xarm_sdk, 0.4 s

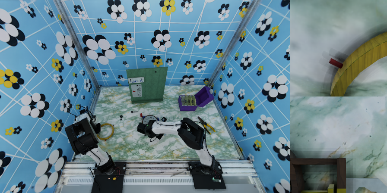R 248 -34 25, 45 -39 -81, -65 -76 0, 15. L 231 452 19, 0 0 -100, 25 -97 0, 26. Camera -129 66 893, 64 1 -77, 0 -100 -2
right.set_servo_cartesian([248.0, -33.9, 24.5, 179.9, -36.4, -40.5])
right.set_gripper_position(140)
left.set_servo_cartesian([230.9, 451.7, 19.2, -180.0, 0.0, 14.2])
left.set_gripper_position(234)

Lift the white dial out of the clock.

right.set_servo_cartesian([248.1, -33.8, 24.5, 179.9, -36.4, -40.4])
right.set_gripper_position(0)
left.set_servo_cartesian([241.4, 413.1, 74.0, -179.6, -0.7, 17.9])
left.set_gripper_position(235)
